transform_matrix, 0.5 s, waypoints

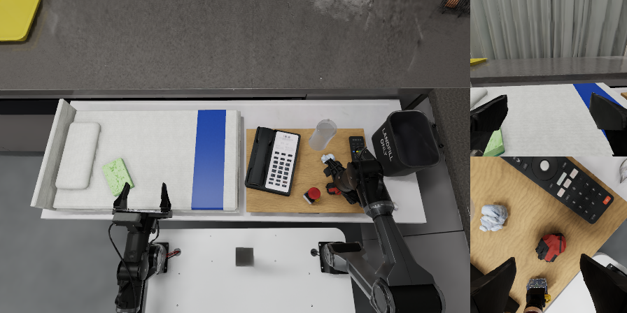R 199 -299 128, 9 -8 -99, -81 -58 -3, 78. L 190 280 192, 100 -4 3, -3 -100 -4, 99. Camera 13 -9 933, 34 3 -94, -1 -100 -4
right matrix: 0.573 -0.814 0.095 0.199 -0.811 -0.580 -0.078 -0.299 0.119 -0.032 -0.992 0.128; gripper: 0.078
left matrix: -0.033 -0.034 0.999 0.190 -0.041 -0.999 -0.036 0.280 0.999 -0.042 0.032 0.192; gripper: 0.099

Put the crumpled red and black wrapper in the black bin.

right matrix: 0.628 -0.776 0.057 0.195 -0.772 -0.631 -0.077 -0.300 0.096 0.005 -0.995 0.070
